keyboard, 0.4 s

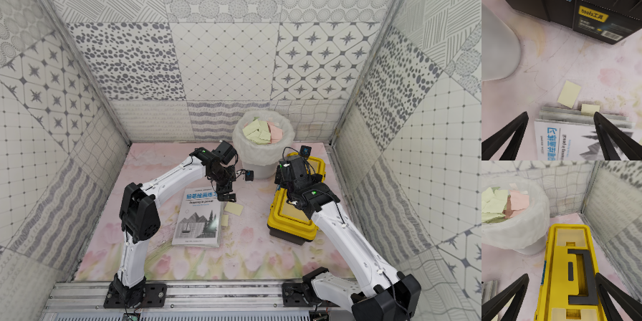R 201 614 442, 26 58 77, 95 -2 -31, 93. L -31 750 462, 37 92 7, 2 7 -100, 94. Camera 887, 0 77 63, 100 0 0

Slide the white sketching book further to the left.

L> a5 s2 k1 e1 j2
